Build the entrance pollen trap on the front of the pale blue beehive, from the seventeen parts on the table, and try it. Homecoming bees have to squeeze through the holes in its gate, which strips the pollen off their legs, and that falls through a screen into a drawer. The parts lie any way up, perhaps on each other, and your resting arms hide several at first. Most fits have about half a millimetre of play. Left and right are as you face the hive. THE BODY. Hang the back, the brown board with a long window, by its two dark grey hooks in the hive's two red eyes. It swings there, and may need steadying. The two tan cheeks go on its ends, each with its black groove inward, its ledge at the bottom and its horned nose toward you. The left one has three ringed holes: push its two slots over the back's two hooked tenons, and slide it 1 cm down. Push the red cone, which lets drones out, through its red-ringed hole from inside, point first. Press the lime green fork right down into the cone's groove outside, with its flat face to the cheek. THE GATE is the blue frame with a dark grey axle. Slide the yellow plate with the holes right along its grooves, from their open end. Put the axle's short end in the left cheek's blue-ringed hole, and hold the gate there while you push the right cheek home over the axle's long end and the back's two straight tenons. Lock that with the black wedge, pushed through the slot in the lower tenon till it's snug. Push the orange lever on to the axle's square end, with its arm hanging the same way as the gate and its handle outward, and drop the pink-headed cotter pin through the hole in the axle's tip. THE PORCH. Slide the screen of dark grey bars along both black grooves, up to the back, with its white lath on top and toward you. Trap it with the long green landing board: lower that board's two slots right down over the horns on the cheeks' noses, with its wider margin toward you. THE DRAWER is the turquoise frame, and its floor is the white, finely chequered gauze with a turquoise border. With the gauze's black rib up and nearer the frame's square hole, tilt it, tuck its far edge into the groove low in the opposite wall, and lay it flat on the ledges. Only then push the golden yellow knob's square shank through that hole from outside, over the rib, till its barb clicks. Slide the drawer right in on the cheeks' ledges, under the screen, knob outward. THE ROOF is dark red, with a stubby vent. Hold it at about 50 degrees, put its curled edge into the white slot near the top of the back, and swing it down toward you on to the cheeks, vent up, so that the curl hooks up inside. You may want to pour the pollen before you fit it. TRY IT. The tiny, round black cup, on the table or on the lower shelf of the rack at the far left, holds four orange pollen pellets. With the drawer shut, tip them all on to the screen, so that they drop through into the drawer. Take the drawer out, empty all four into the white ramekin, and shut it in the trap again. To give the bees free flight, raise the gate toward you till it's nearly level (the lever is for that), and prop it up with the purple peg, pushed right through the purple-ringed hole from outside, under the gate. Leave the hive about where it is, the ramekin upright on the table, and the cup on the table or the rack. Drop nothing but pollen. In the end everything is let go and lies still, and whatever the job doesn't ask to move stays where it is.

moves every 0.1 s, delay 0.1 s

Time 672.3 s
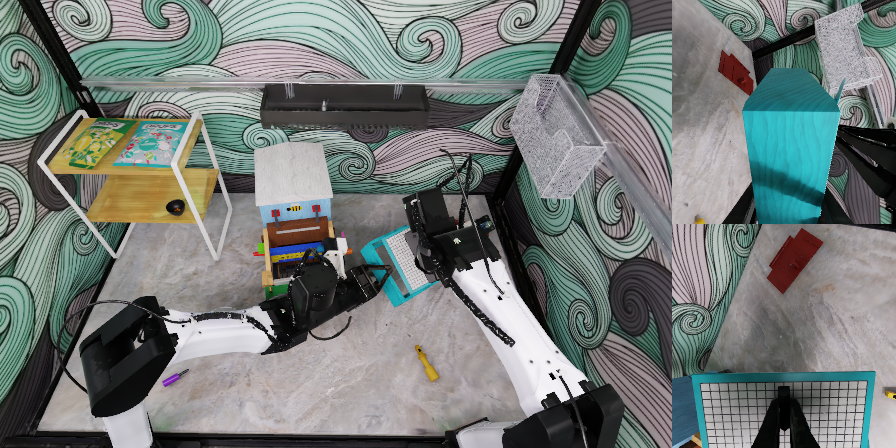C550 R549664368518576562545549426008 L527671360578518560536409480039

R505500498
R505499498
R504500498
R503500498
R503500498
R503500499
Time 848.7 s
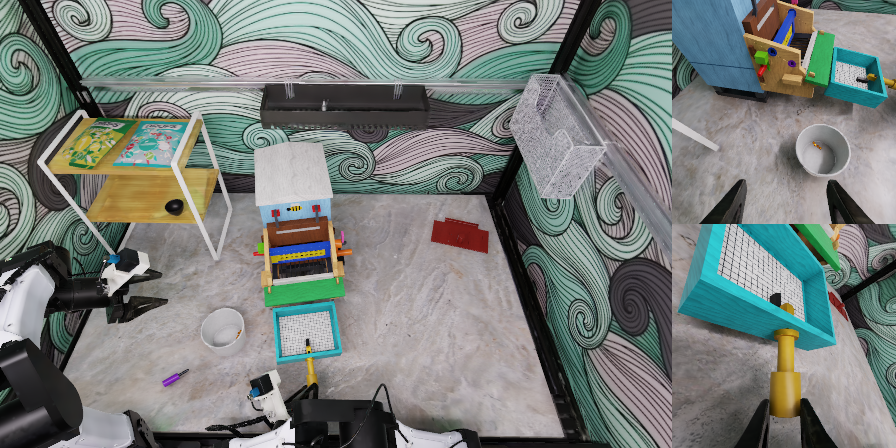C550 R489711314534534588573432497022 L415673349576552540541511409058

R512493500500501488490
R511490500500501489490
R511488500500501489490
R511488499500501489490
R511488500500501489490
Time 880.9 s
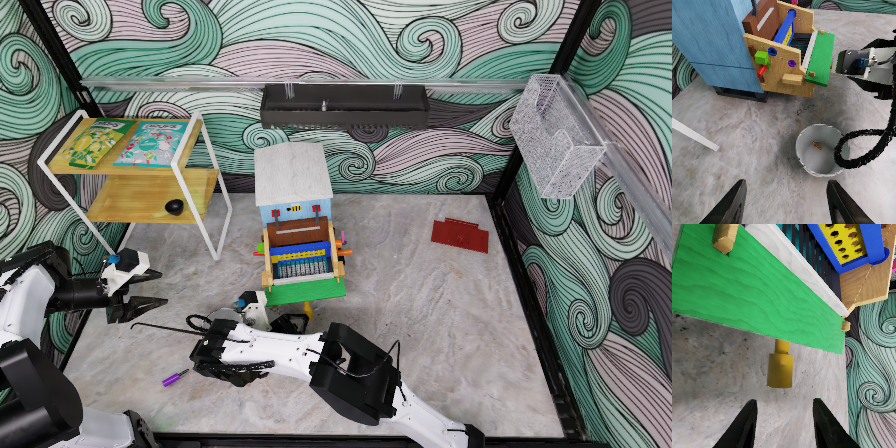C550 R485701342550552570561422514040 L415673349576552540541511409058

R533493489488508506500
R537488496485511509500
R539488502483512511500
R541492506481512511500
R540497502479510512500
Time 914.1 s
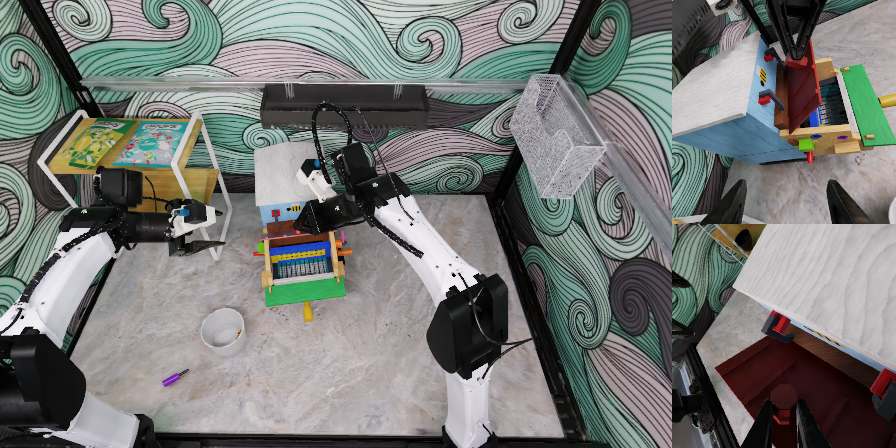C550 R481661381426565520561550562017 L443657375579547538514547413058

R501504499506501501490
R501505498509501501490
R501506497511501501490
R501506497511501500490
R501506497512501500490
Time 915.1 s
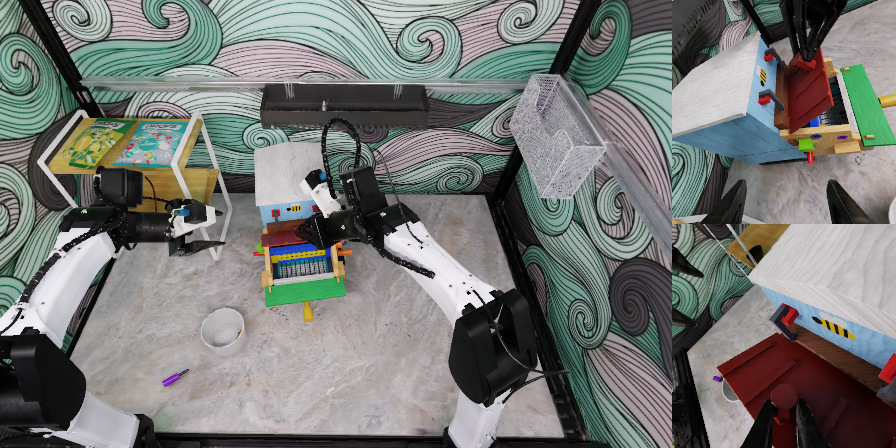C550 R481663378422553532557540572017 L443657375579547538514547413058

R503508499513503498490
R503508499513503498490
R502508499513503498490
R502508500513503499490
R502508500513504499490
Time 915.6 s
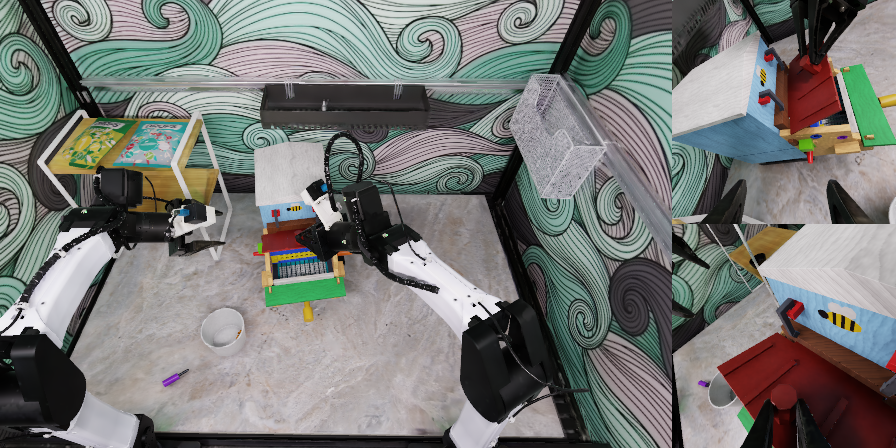C550 R482665376421547539556531577017 L443657375579547538514547413058

R502508500513504499490
R502508501513504499490
R502508501513504499490
R502508501513504499490
R502507502512504499490
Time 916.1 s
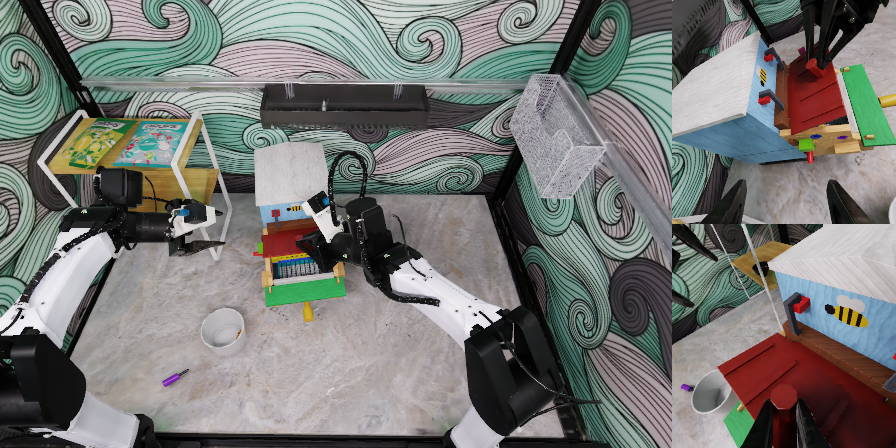C550 R482668375419539545555520581017 L443657375579547538514547413058

R502507502512505500490
R502507502512505500490
R502508502513505500490
R502507503512505500490
R502508503512506500490
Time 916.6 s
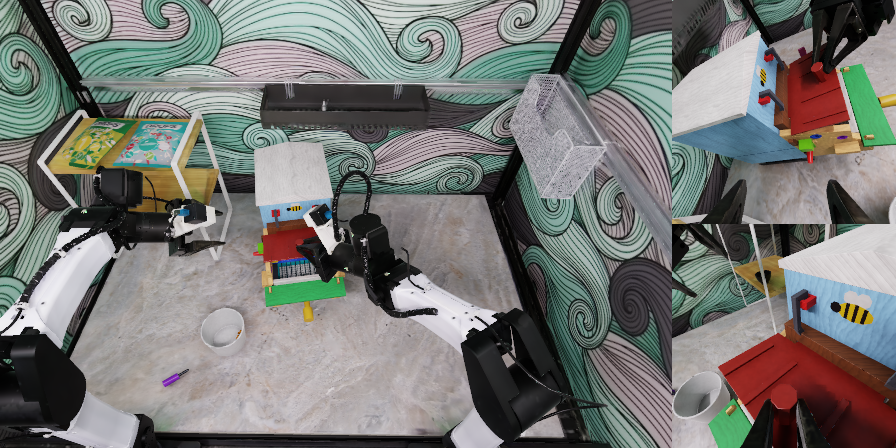C550 R482670374418529550554510584017 L443657375579547538514547413058

R502507503511506500490
R502507504511506500490
R502507504510506500490
R502507504510506500490
R502507504509506500490
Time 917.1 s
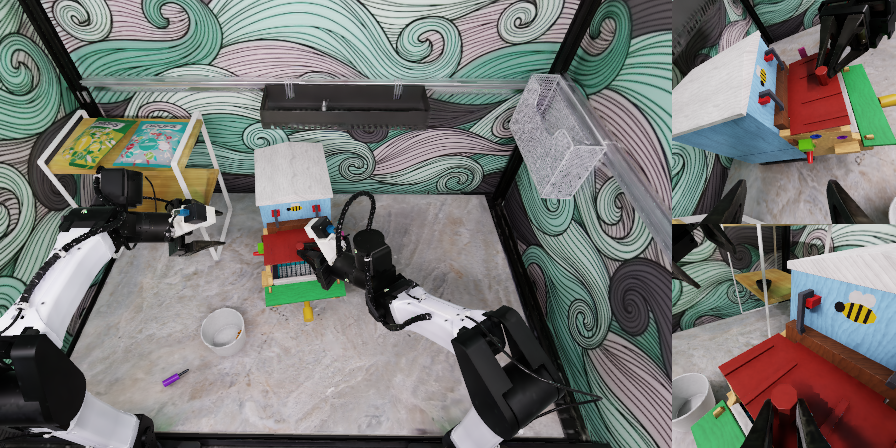C550 R482673374418519553554499584017 L443657375579547538514547413058

R502507504509506500490
R502507504509506500490
R502507504508506500490
R502507504508506500490
R502507505507506500490
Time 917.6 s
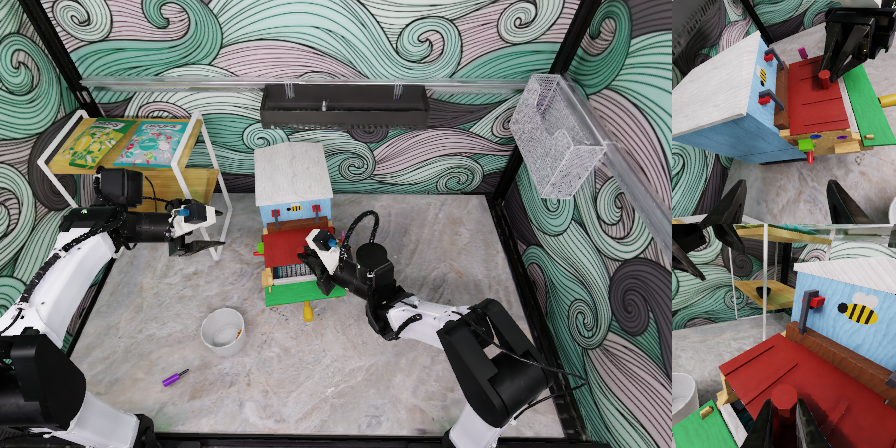C550 R482675373417510555554488583017 L443657375579547538514547413058

R502505505505506500490
R502503505501506499490
R502502505499506499490
R502502505497506499490
R502502505497506499490
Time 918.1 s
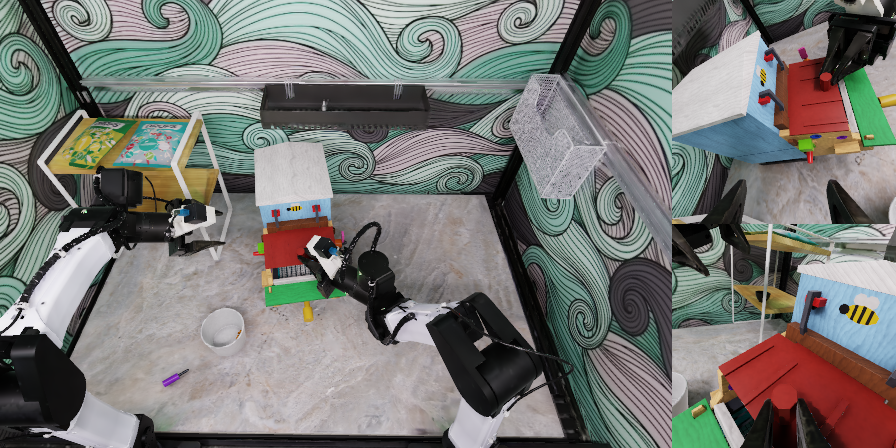C550 R482676373417505556554483582017 L443657375579547538514547413058

R502501505497506499490
R502502505497506499490
R502502505497506499490
R502501505497506499490
R502502505497506499490
R502501505497506499490
R502501505497506499490
R502501505497506499490
R502500503498503499490
R502499501499500500490
R502499501
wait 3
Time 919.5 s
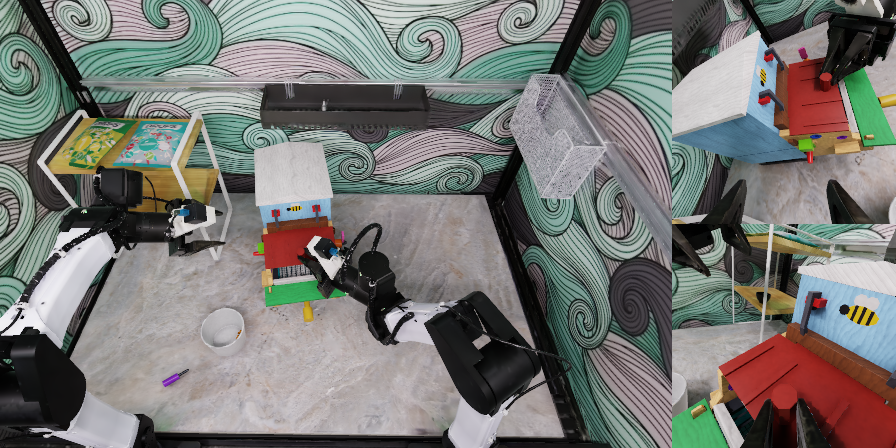C550 R482676373417505555554483582017 L443657375579547538514547413058

hold
R500499499498500500514
R500499499498500500513
R500499499498500499511
R502498503
R502498503
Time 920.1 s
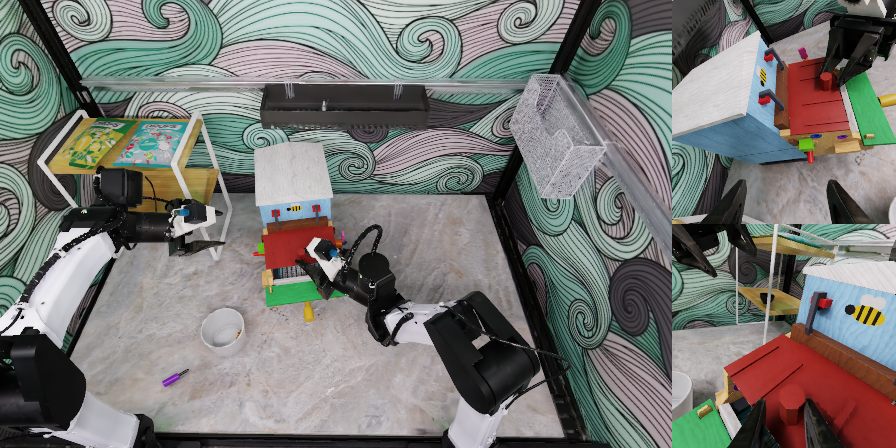C550 R481676372416504554553484583027 L443657375579547538514547413058

R502498503
R502498503498502499500
R502498503
R502498503
R502499503498502499500
R502498503
R502498503
R502498503498502499500
R502498503
R502498503
R502498503498502499500
R502498503498502499500
R502498503
R502498503498502499500
R505498501
R508498499
R514498495498502499500
R519498491498502499500
R520497489498502499500
R517496488497501499500
R510493489
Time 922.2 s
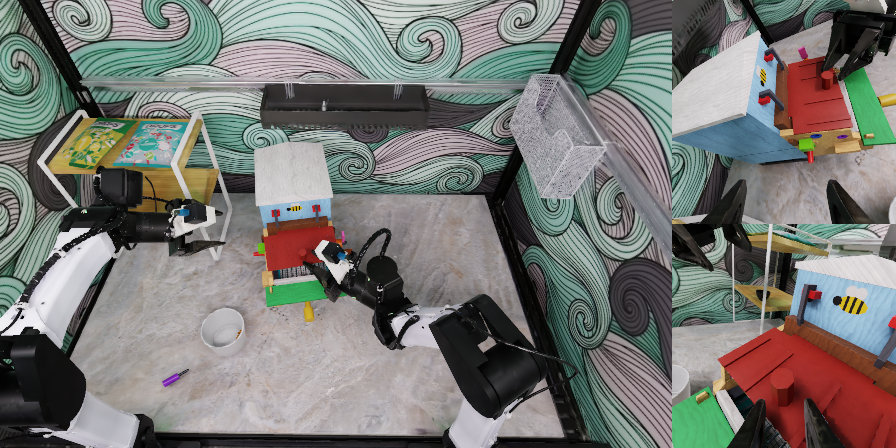C550 R487677372417504556555483582028 L443657375579547538514547413058

R508493488
R508494488
R509496487
R509495487
R508495486
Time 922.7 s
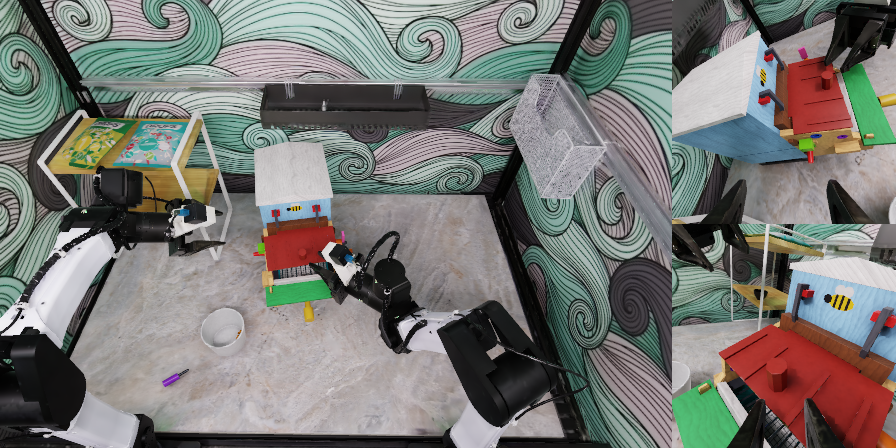C550 R490677370418504557555483581028 L443657375579547538514547413058

R506495488
R504496489497499499500
R502497491497499499500
R502498492497499499500
R502499492497499499500
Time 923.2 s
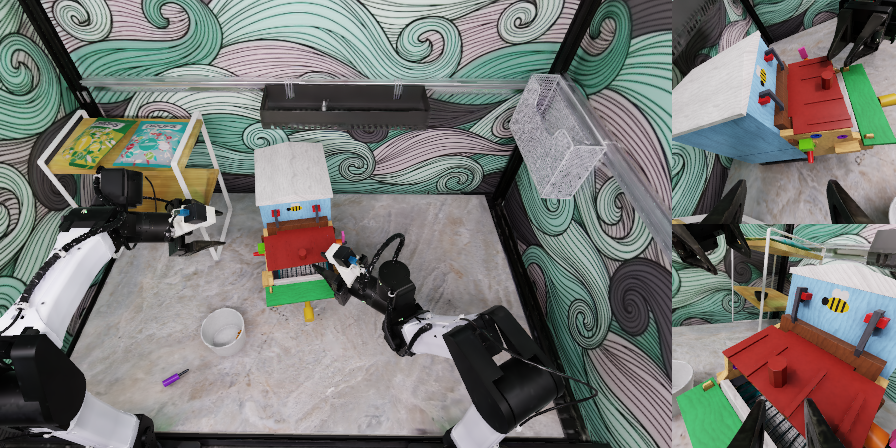C550 R491676369418503557555482581028 L443657375579547538514547413058

R502499492497499499500
R501499493496499499500
R500502496496500499500
R500506498496500498500
R499508499497500498500
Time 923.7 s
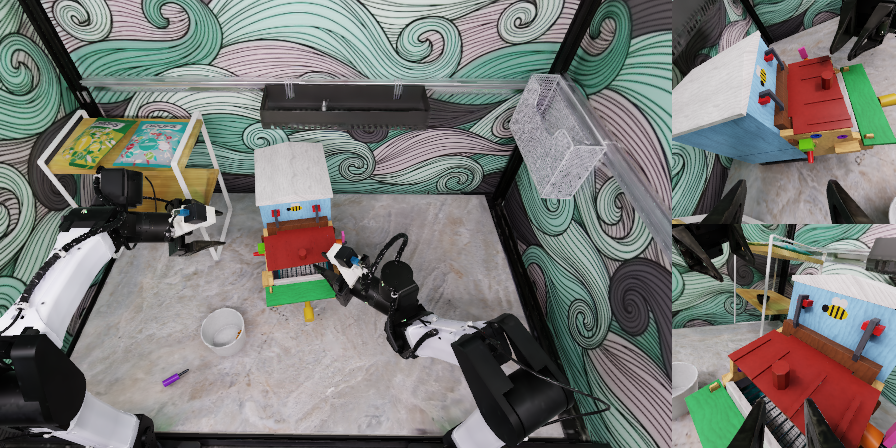C550 R491674367417504556555483582028 L443657375579547538514547413058

R500505499
hold
hold
R499498500
R500498500
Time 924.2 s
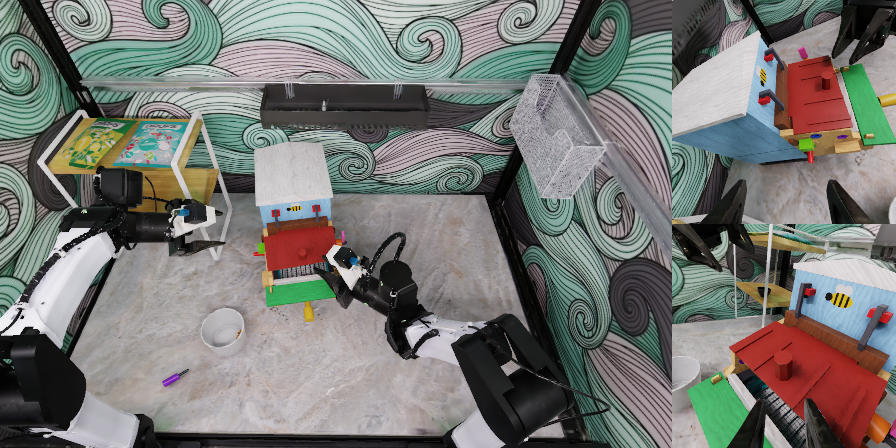C550 R492676367417507556555484582028 L443657375579547538514547413058

R500498500
R500498501
R500498500
R500498500
R500498500
R500498500
R496493499502503501472
R493488498503506502472
R488478496506511504489
R487470495507516505500
R490464493508521507500
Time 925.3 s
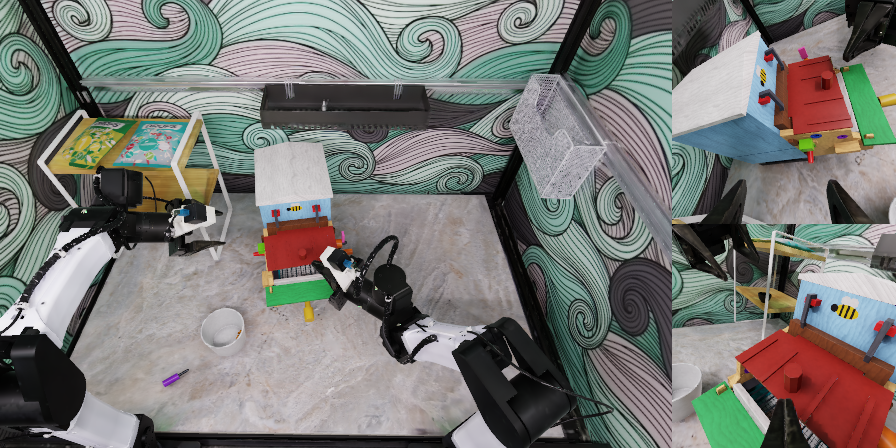C550 R486670363421502561559481578000 L443657375579547538514547413058

R495460493508525509500
R502465495506528509500
R507470497505530509500
R510491508503531504500
R510508517502532500500
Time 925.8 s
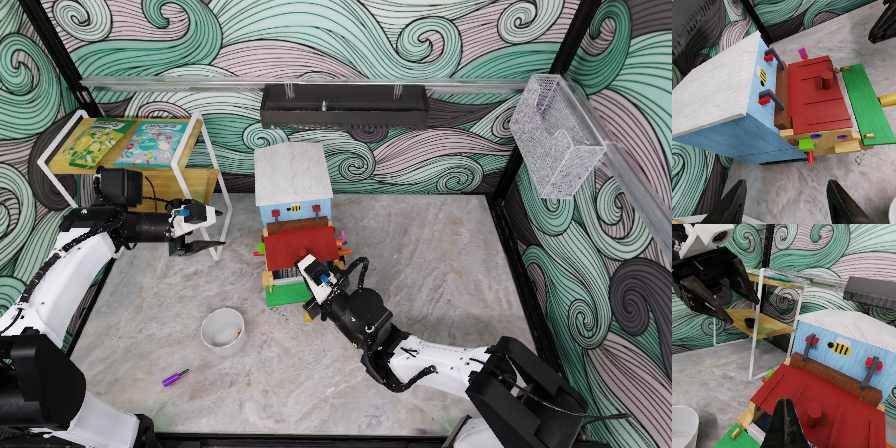C550 R481661357436492576576481562000 L443657375579547538514547413058

R510523523501531496500
R508532523500529493500
R508529517501526493500
R508520513502523494500
R507511509502518496500
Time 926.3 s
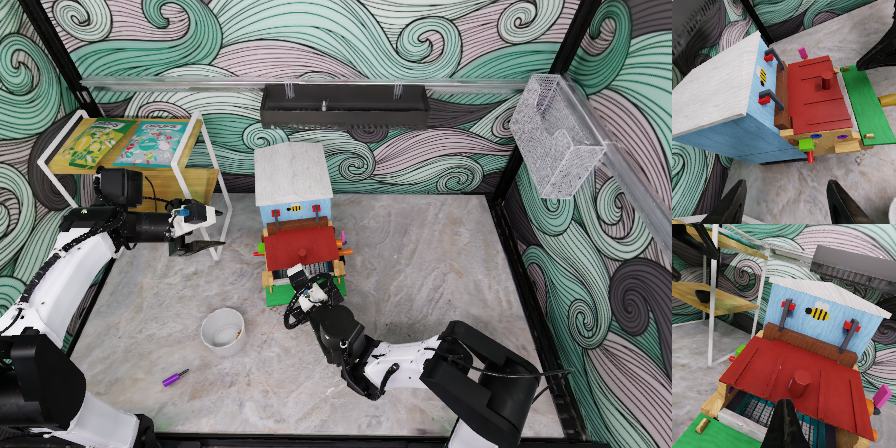C550 R483676363462499592589471536000 L443657375579547538514547413058

R507509508502515497500
R506509507502513498500
R503511507501511497500
R501510505501509498500
R500504507501507499500
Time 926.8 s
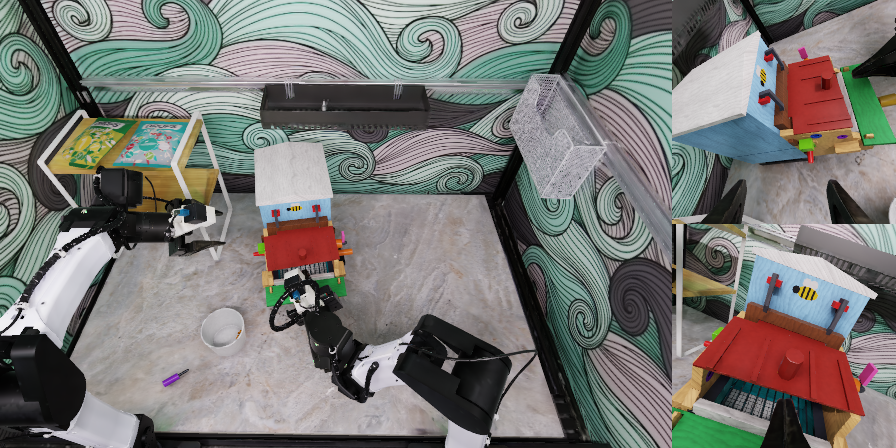C550 R485679364473499596591466525000 L443657375579547538514547413058

R499501509501505500500
R498500510500504499500
R498501511500503499500
R497503511500503499500
R499506510499503498500
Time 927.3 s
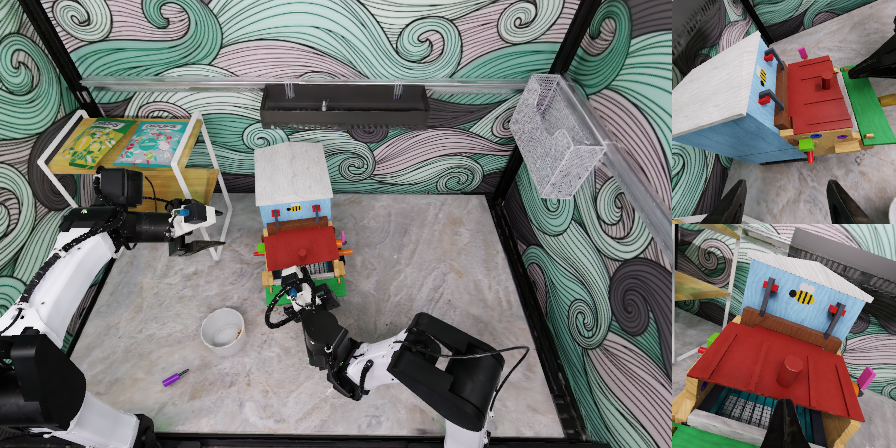C550 R484677366475497597592467523000 L443657375579547538514547413058

R499507508499502498500
R499506505
R499506505
R498506505
R498506505
R499506504
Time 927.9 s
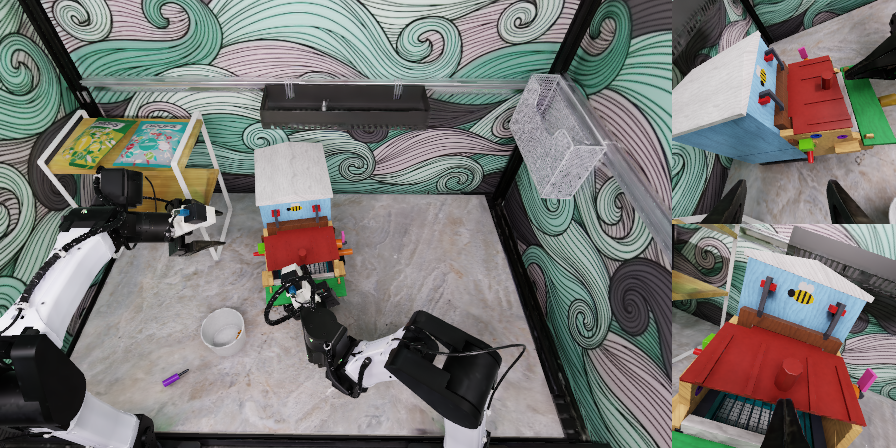C550 R483678367475497597592467522000 L443657375579547538514547413058

R500504503
R501503501
R500501501
hold
hold
